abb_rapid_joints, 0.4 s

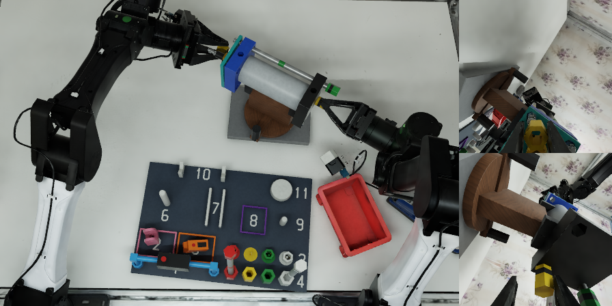R joints -11 120 38 79 -70 -117, 400 -224 116, 53 85 0, -35 22 91, 35. L joints -16 150 134 -39 63 -71, 520 -6 132, 1 -93 -37, 52 -31 80, 21. Camera -23 -23 990, 34 0 -94, 1 -100 1
T_ROB_R: MoveAbsJ [-10.8,119.7,37.8,78.6,-69.6,-117.1], vmax, fine, tool0;
T_ROB_R: g_MoveTo 35.4;
T_ROB_L: MoveAbsJ [-16.1,150.0,134.5,-39.0,62.9,-70.7], vmax, fine, tool0;
T_ROB_L: g_MoveTo 20.9;

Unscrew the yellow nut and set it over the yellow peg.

T_ROB_R: MoveAbsJ [-18.5,117.9,34.8,80.7,-78.4,-112.3], vmax, fine, tool0;
T_ROB_R: g_MoveTo 35.9;
T_ROB_L: MoveAbsJ [-13.1,152.6,139.3,-43.4,61.7,-67.3], vmax, fine, tool0;
T_ROB_L: g_MoveTo 0.0;
